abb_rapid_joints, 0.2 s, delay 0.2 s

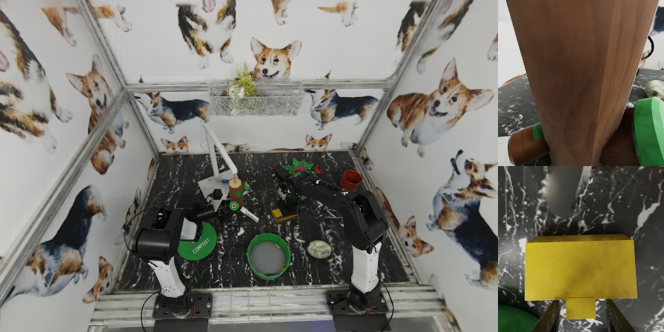R joints 32 114 86 -60 1 16, 323 -104 60, 4 1 -100, 29 -96 0, 43. L joints -6 104 29 65 63 8, 337 119 134, 36 -93 -7, -93 -36 0, 50. Camera -129 70 893, 66 -1 -75, -2 -100 -1
T_ROB_R: MoveAbsJ [31.7,113.6,86.1,-60.3,1.0,16.3], vmax, fine, tool0;
T_ROB_R: g_MoveTo 43.0;
T_ROB_L: MoveAbsJ [-5.9,103.7,28.8,65.0,62.9,8.4], vmax, fine, tool0;
T_ROB_L: g_MoveTo 50.4;

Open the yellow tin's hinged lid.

T_ROB_R: MoveAbsJ [34.0,99.3,67.0,-35.5,7.1,17.9], vmax, fine, tool0;
T_ROB_R: g_MoveTo 43.3;
T_ROB_L: g_MoveTo 39.4;
